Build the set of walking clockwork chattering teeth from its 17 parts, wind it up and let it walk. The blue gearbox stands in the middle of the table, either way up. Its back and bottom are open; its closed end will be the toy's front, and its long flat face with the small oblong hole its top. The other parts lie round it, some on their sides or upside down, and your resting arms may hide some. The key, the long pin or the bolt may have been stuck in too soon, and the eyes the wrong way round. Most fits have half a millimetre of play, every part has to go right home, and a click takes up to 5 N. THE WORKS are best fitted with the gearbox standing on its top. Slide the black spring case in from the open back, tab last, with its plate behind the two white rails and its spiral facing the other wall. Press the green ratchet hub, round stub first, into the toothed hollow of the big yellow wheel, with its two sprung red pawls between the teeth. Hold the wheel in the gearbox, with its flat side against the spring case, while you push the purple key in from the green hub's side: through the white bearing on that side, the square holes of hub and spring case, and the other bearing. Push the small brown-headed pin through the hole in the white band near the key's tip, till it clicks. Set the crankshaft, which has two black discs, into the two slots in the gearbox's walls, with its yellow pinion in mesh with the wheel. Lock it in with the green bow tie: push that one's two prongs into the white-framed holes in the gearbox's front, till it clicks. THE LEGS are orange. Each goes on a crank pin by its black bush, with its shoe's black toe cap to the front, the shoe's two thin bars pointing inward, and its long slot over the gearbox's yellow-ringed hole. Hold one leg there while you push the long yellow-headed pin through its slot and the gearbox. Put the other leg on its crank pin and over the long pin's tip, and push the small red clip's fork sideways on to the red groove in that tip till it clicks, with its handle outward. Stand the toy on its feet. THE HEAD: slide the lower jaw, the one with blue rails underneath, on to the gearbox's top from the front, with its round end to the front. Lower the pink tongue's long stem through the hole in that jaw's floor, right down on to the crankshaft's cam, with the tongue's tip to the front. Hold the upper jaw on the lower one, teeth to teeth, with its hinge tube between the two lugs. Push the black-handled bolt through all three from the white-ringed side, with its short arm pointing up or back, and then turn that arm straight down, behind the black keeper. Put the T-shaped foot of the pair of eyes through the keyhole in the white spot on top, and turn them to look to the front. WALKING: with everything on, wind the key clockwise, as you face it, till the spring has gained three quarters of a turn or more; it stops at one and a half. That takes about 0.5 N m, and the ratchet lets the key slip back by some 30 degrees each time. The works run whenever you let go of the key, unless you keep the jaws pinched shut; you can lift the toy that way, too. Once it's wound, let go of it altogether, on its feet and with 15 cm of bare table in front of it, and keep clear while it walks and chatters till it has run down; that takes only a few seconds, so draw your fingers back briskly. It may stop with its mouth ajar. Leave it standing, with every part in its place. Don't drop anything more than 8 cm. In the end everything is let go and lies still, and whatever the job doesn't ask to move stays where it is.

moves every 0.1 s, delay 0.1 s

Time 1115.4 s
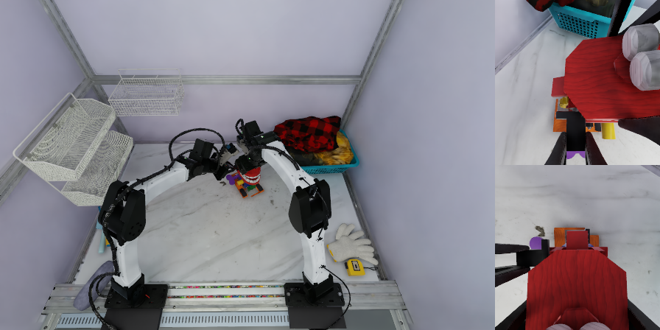C552 R502684389481592533585499552080 L487687390565563541552502414017

R512499506502504496490
R511499506502504497490
R511500506502503497490
R511500506502503497490
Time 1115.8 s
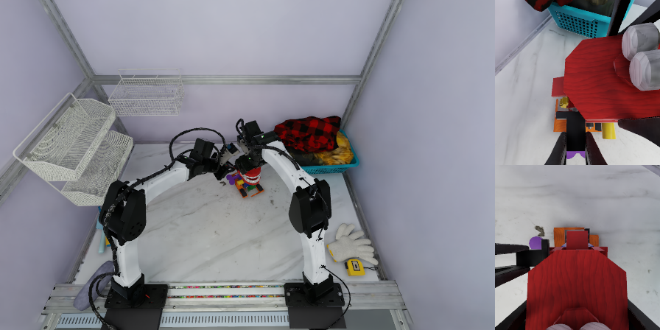C552 R503684389481593533586499551080 L487687390565564541551503414017

R511500507502503497490 L499500502
R510500507502503497490 L498500502
R509500506502503497490 L498500502
R508500506502502497490 L498500501
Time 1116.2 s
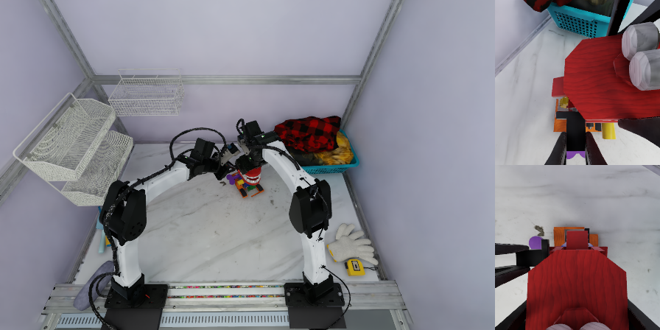C552 R503684389481593533586499551080 L487687390565564541551504414017

R507500505502502497490 L498500501
R506500505502502497490 L498500501
R506500505502502497490 L498500501
R506500505502502497490 L498500501
R506500505502502497490 L498500501
R506500505501502497490 L498500501
R506500504501502497490 L498500501
R505500504501502497490 L498500501
R505500504501502498490 L498501501
